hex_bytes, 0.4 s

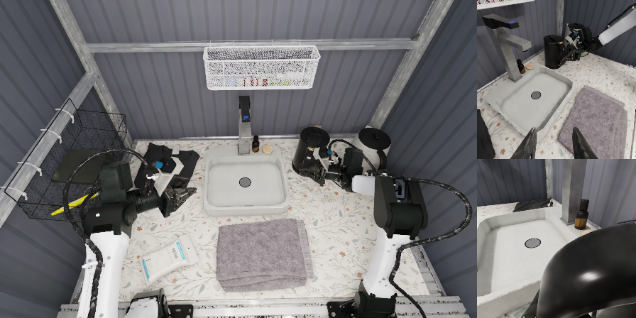R 243 775 604, -91 18 36, 37 0 93, 19. L -137 565 379, 76 35 54, 59 -2 -81, 37. Camera 888, -1 77 64, 100 1 0

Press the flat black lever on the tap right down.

8308167FD7EB80D78EAC58008008008008008009BD
